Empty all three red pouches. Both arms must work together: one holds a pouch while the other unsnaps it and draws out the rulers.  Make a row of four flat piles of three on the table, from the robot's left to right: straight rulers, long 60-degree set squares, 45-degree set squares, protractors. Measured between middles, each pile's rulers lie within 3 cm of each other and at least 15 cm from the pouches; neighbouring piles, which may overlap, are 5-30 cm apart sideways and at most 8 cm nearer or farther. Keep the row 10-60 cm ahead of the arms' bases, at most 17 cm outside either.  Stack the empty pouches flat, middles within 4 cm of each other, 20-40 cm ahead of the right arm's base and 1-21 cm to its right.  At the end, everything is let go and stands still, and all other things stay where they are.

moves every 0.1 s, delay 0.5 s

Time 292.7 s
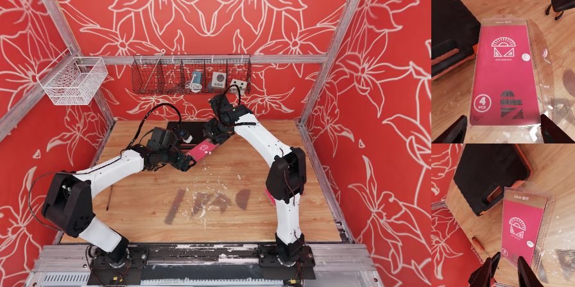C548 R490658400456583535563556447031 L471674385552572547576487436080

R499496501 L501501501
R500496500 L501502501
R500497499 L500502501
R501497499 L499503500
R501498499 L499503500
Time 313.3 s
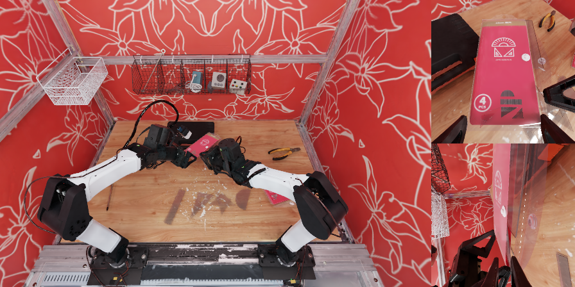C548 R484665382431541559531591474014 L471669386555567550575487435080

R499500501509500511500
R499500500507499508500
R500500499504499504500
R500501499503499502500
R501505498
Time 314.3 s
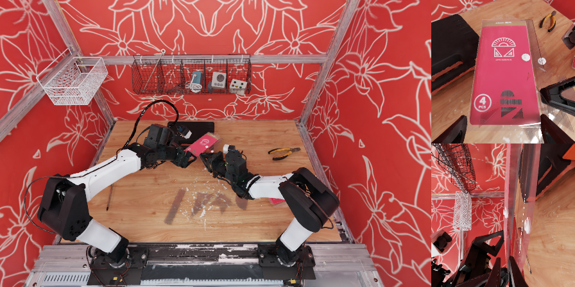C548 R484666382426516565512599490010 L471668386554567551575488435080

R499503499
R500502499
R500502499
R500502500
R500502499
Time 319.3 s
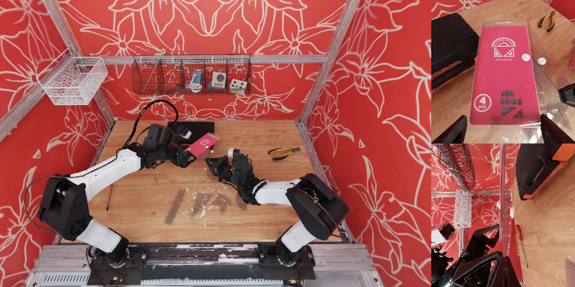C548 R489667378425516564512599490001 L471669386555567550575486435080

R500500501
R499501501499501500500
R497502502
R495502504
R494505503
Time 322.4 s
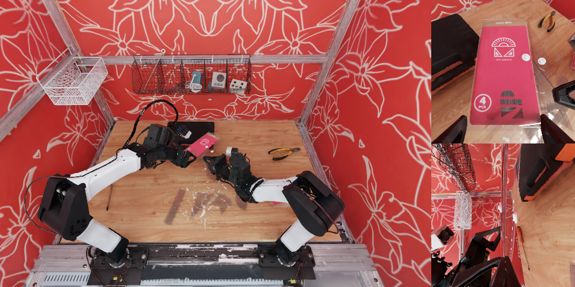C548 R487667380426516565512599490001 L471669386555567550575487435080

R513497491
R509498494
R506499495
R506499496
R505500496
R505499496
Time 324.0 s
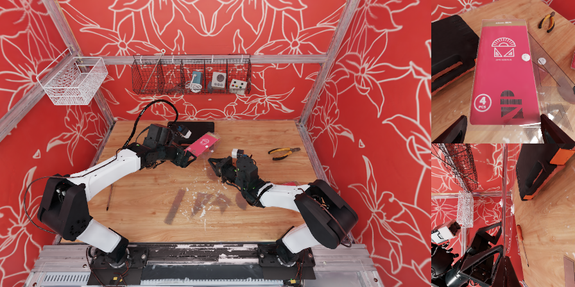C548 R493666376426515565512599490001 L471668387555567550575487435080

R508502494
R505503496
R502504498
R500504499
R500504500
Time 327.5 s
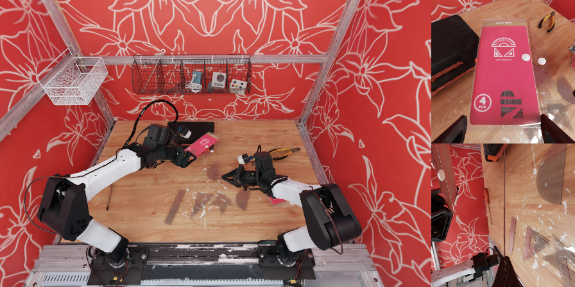C548 R506683365411541521541591496001 L471668386555567550575487435080

R488521495502497499500
R494513499502499500540
R496507500502500500540
R497505500501500500533
R498505498499500499509
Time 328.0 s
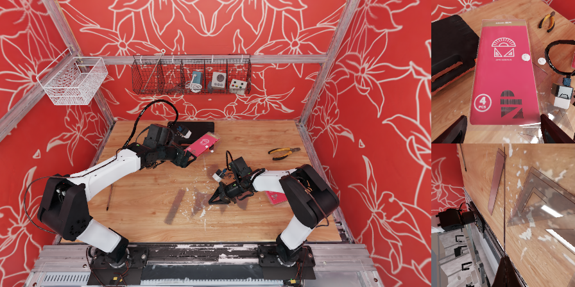C548 R492697344418553478552585512001 L471668386555567550575487435080

R499505497498500499505
R499505497
R500504496
R500504496
R500503496
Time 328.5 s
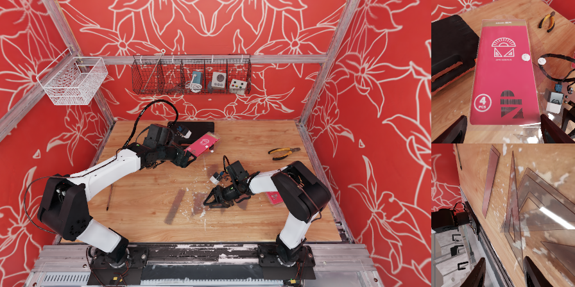C548 R490701344418553479551584515045 L471668386555567550575487435080

R500503496
R500502497
R501502498
R501501498
R501501499
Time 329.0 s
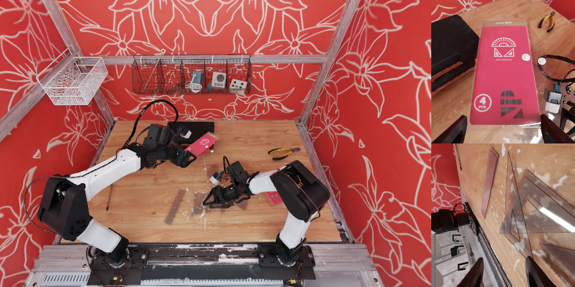C548 R490702344418553479551585515048 L471668386555567550575487435080

hold
hold
hold
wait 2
R504499501
R508499503
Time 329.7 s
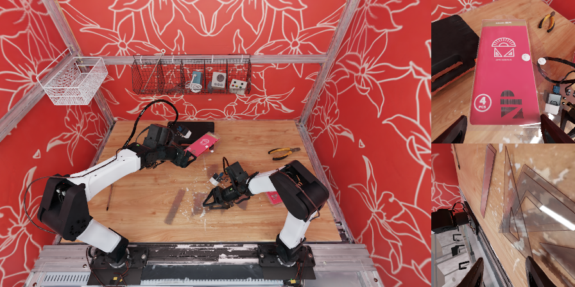C548 R490702344419554478552584514048 L471668386555567550575487435080

R516493505
R523486507
R526469510502500503500
R524452511504500505500
R517443518506509511495
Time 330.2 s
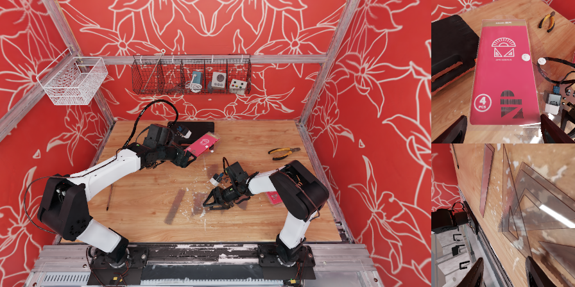C548 R490702343419554477553584513048 L471668386555567550575487435080

R512444522506518514495
R508450528505529518494
R504453536504537521494
R501451546506542523494
R500445557509546524494
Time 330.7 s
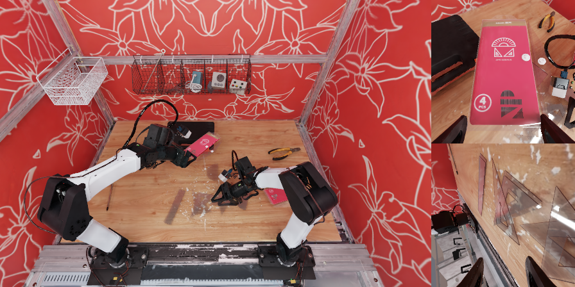C548 R500697348419556481555583510047 L471668386555567550575487435080

R500439562511547524494
R500435561512547524494
R495435557509540517494
R492439553506532510494
R486445550502522503494
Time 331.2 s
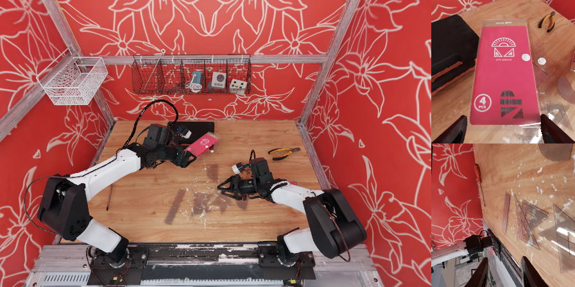C548 R504685356411542516542591493037 L471668386555567550575487435080

R482457546498515497494
R484483534495510494494
R487500524494506494494
R493506514496504496494
R496500510499503499500
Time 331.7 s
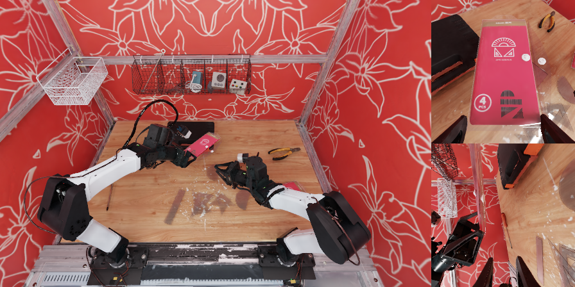C548 R499669372421528555523596484026 L471668386555567550575487435080

R498489507503503502500
R498483507505502503500
R498482507505502503500
R498481507505502503500
R498481507505502503500
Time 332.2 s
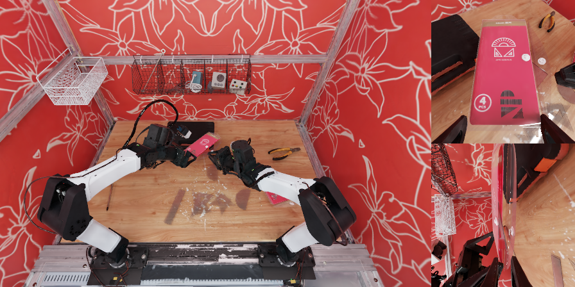C548 R492667383429537559528593476015 L471668386555567550575487435080

R498483506505501503500
R499488504504501502500
R499492502503500502500
R499494501
R499495500
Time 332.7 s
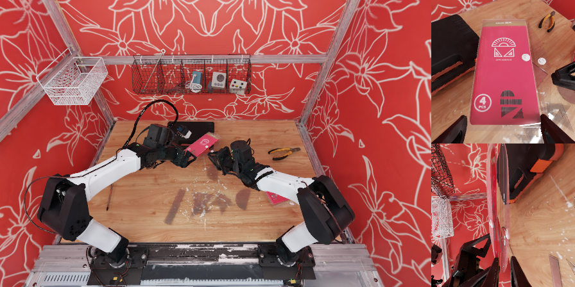C548 R492667383430537560528593475015 L471668386555567550575487435080

R500497500
R500498500
hold
hold
hold
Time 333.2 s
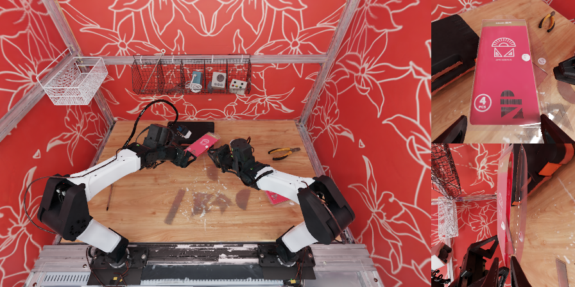C548 R492664385429534562526594478015 L471668386555567550575487435080

R500501500
R500502501
R500506501
R501510501
R501514500
R502519499
R503521499497500498500
R503521498496500497500
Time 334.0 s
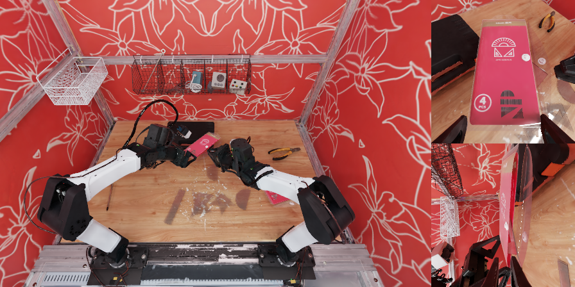C548 R492663385429533563525595479015 L471668386555567550575487435080

R502518498496500498500
R502517498496500498500
R503518498496500498500
R503518498496500498500
R502516497497500498500
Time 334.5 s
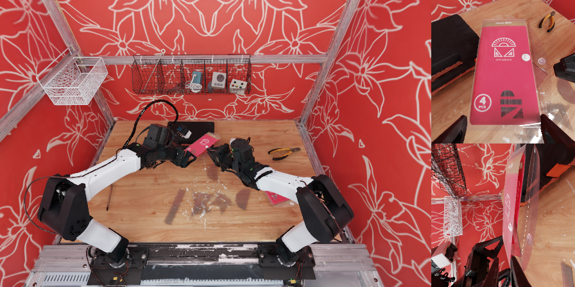C548 R491663386429530563523595481015 L471668386555567550575487435080

R501510498
R500504499
R501503500
R500503499
R500503499
R500503499
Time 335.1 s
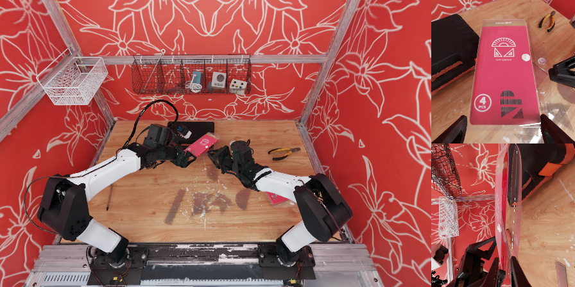C548 R492666385429532563525595479015 L471669386555567550575487435080

R501503500
R501503500
R500503499
R500503499
R501503499
R501503500
R501504499
R500505499
R501506499
R501506500
hold
R498493503
R496492504
R494493506
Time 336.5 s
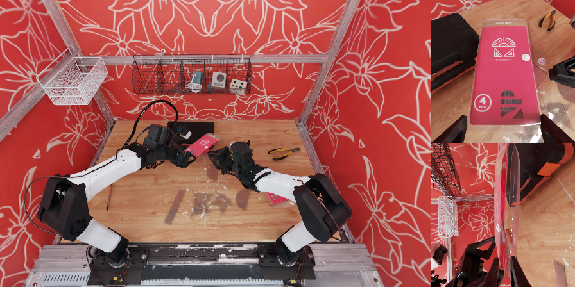C548 R492668385429533562525594479014 L471669386555567550575487435080

R493493508
R493492509
R494491508
R495490506
R496489505
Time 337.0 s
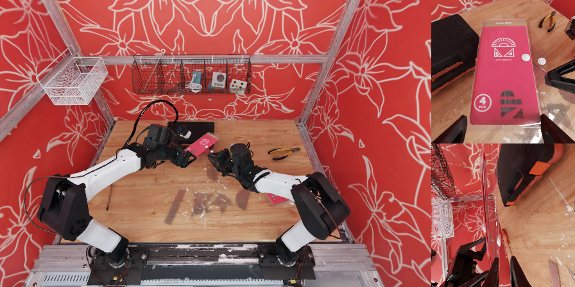C548 R492670384429535562526594477014 L471669387555567550575488435080

R496489504
R496489504
R497489504
R497490503
R498492502
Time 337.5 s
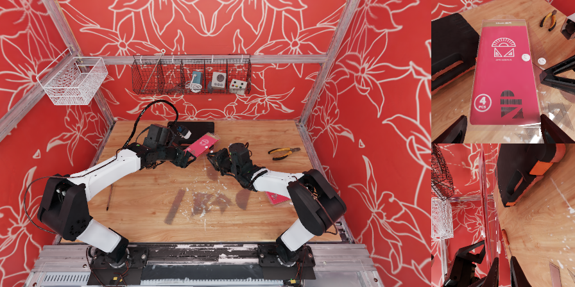C548 R491671386429535561526594477014 L471669386554567550575488435080

R499495501 L498502500
R500497501 L498501500
R500497501 L499502500
R500497500 L499502499
R500497500
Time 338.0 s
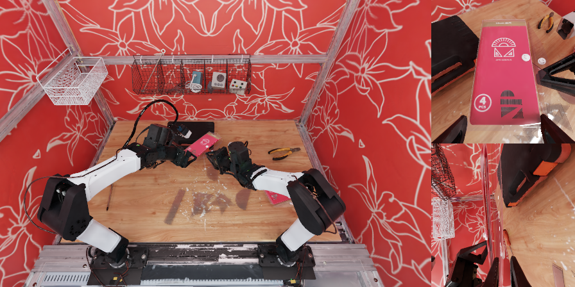C548 R490670387429534562526594477014 L472668386556566550574487434080

R500497500 L498502500
R500497500 L498502500
R500497500
R500497500
R500497500
R500497500
R500498500
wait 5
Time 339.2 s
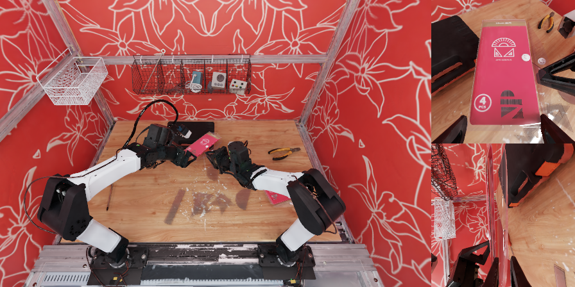C548 R490669387429534562525594478014 L471668387555566550575487435080

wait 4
R502498498
R504498497
R508498493
R512497489
R513497488
R512501489
R510510493498500499540 L501498501
R508516495498500499540 L501497501
R506518496499499500520 L501497501
R504515497500499502500 L501497502
R503514499501499503500 L501497502
R503514500501499503500 L501497502
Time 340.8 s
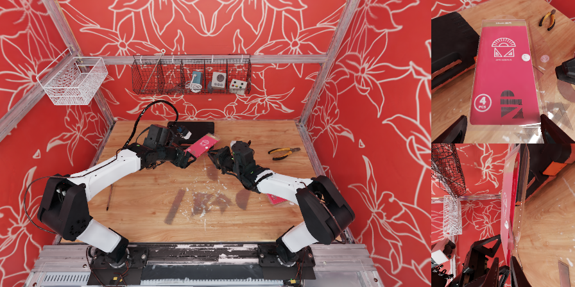C548 R492664384428529563523596482024 L471669386555567549575487435080

R500517502500499502500 L501497501
R497519504499500501500 L501497501
R492521508 L501497502
R489522510 L501497502
R490519510 L501497502
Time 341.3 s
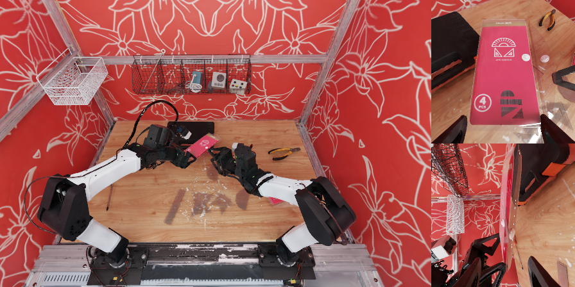C548 R494666383428525564520597485053 L471669386555567549575487435080

R490512509 L501497502
R494506506 L501497502
R497506504 L501498501
R498509502 L501498501
R499511502 L500498501
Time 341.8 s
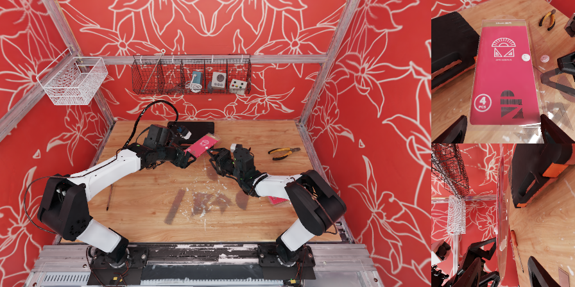C548 R492670385427523565518597485053 L471669386555567549575487435080

R499511502
R499511502
R499510501
R499506501
R500503500
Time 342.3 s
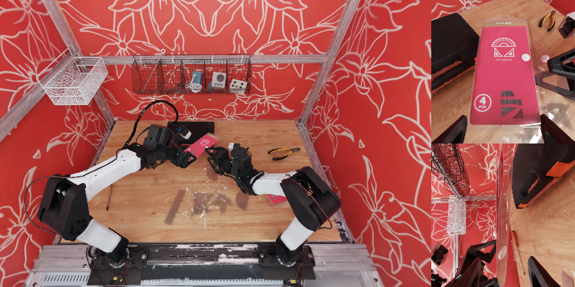C548 R490669387427521565517598487053 L471669386555567550575487435080

hold
R500503500
R500503500
R500502500
hold
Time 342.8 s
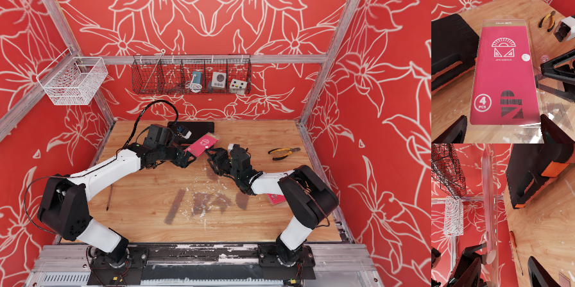C548 R490671387427523564518597485053 L471669386555567550575487435080

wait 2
R502501497502500502500
R504500495504499504500
R508506492505499506500
R511514489505499507500
R510515490504500505500
